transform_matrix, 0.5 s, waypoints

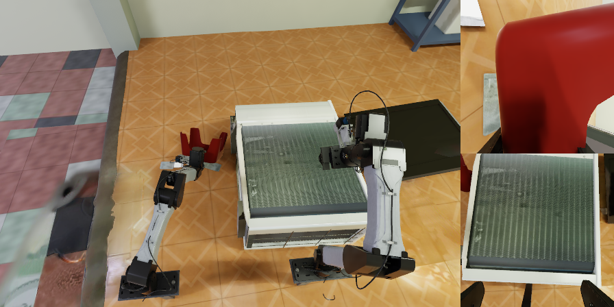R 274 -349 653, 51 1 -86, 2 -100 0, 92. L 647 151 175, 80 2 -60, 60 -19 78, 55. Camera -130 10 1319, 56 -3 -83, -8 -100 -2
right matrix: 0.858 0.020 0.513 0.274 0.017 -1.000 0.010 -0.349 0.513 0.000 -0.858 0.653; gripper: 0.092
left matrix: 0.096 0.596 0.797 0.647 0.982 -0.187 0.022 0.151 0.162 0.780 -0.604 0.175; gripper: 0.055

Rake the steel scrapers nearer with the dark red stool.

right matrix: 0.858 0.020 0.513 0.274 0.017 -1.000 0.010 -0.349 0.513 0.000 -0.858 0.654
left matrix: 0.068 0.582 0.810 0.644 0.983 -0.176 0.043 0.147 0.168 0.794 -0.585 0.110; gripper: 0.015
